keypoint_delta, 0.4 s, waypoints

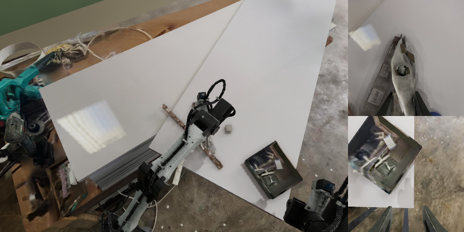R 370 644 59, 24 85 47, 88 1 -47, 42. L 112 735 415, -6 79 61, 99 -1 10, 27. Camera 970, 0 86 50, 100 0 0

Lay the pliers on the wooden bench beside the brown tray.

R500500500496500502504500498 L490462485483485515536486521
